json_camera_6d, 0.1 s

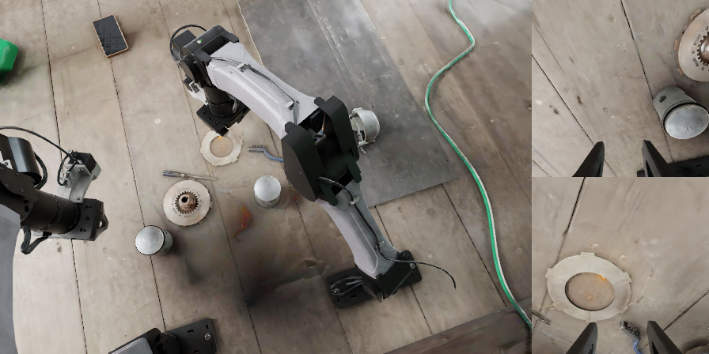R -87 -122 707, 2 31 95, 67 -71 22, 46. L -330 89 568, -1 28 96, 100 6 -1, 37. Camera 688, 0 -30 -95
{"right": {"position": [-0.087, -0.122, 0.707], "rotation": [-0.740, -0.637, 0.218, 0.673, -0.708, 0.217], "gripper": 0.046}, "left": {"position": [-0.330, 0.089, 0.568], "rotation": [0.059, -0.959, 0.276, 0.998, 0.059, -0.009], "gripper": 0.037}}

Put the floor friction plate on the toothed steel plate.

{"right": {"position": [-0.088, -0.117, 0.730], "rotation": [-0.740, -0.639, 0.209, 0.673, -0.706, 0.221], "gripper": 0.046}, "left": {"position": [-0.329, 0.092, 0.568], "rotation": [0.066, -0.952, 0.299, 0.998, 0.063, -0.020], "gripper": 0.036}}
